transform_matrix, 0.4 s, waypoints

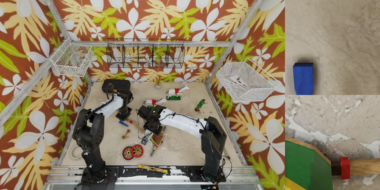R 221 4 74, -1 5 -100, 53 85 4, 5. L 327 186 58, -1 0 -100, 86 -50 0, 14. Camera -50 65 799, 63 0 -78, 0 -100 0
right matrix: -0.850 0.527 -0.008 0.221 0.526 0.849 0.049 0.004 0.033 0.037 -0.999 0.074; gripper: 0.005
left matrix: 0.504 0.863 -0.006 0.327 0.864 -0.504 -0.002 0.186 -0.005 -0.004 -1.000 0.058; gripper: 0.014

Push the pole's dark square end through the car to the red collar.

right matrix: -0.844 0.536 -0.011 0.220 0.534 0.843 0.055 0.004 0.038 0.041 -0.998 0.071; gripper: 0.000
left matrix: 0.496 0.868 0.004 0.320 0.868 -0.496 0.008 0.171 0.009 -0.001 -1.000 0.058; gripper: 0.000
